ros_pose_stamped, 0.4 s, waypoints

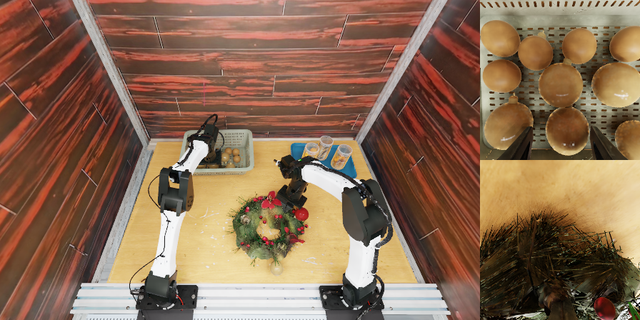R 296 -121 67, -18 18 -97, -62 -79 -3, 0. L 559 200 55, 37 1 -93, 2 -100 0, 58. Camera -126 55 892, 64 1 -77, 0 -100 -1
right_pose: {position: {x: 0.2962, y: -0.1207, z: 0.0673}, orientation: {x: -0.938, y: 0.321, z: 0.114, w: 0.055}}
right_gripper: {position: 0.0000}
left_pose: {position: {x: 0.5592, y: 0.2002, z: 0.0545}, orientation: {x: -0.982, y: -0.011, z: -0.189, w: 0.004}}
left_gripper: {position: 0.0582}

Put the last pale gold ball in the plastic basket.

right_pose: {position: {x: 0.2970, y: -0.1284, z: 0.0384}, orientation: {x: -0.941, y: 0.318, z: 0.110, w: 0.030}}
right_gripper: {position: 0.0006}
left_pose: {position: {x: 0.5469, y: 0.1986, z: 0.0990}, orientation: {x: -0.980, y: -0.011, z: -0.197, w: 0.003}}
left_gripper: {position: 0.0577}
